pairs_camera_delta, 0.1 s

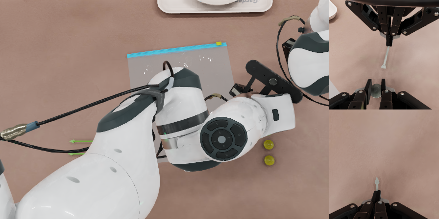R 311 -80 897, 3 35 94, 61 74 -29, 2. L 232 -24 888, 42 -20 88, 77 60 -23, 20. Camera 865, -2 -35 -94

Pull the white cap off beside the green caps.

R: position x=+0 y=+0 z=+0 rotation rx=+0.1 ry=+0.0 rz=-0.1 grip=-2 | L: position x=+10 y=+1 z=+12 rotation rx=+0.5 ry=+0.9 rz=-1.5 grip=-20
